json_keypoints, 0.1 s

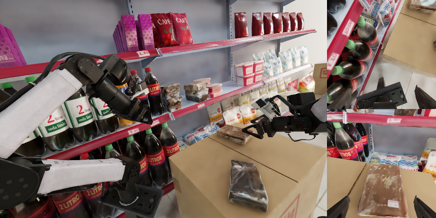R 366 -123 511, 49 82 -30, 86 -51 1, 91. L 121 263 659, 55 -18 -82, -31 -95 0, 91. Camera -252 -8 827, 87 40 -30, 36 -92 -18
{"right": {"points": [308.1, -221.4, 547.0, 318.6, -95.0, 509.9, 414.2, -151.0, 511.5]}, "left": {"points": [55.2, 284.1, 757.1, 103.7, 209.8, 659.0, 137.9, 315.8, 658.8]}}

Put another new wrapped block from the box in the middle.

{"right": {"points": [318.6, -201.7, 530.5, 331.4, -75.7, 492.0, 425.7, -135.4, 489.9]}, "left": {"points": [55.1, 284.1, 757.2, 103.5, 209.6, 659.0, 137.9, 316.0, 658.9]}}
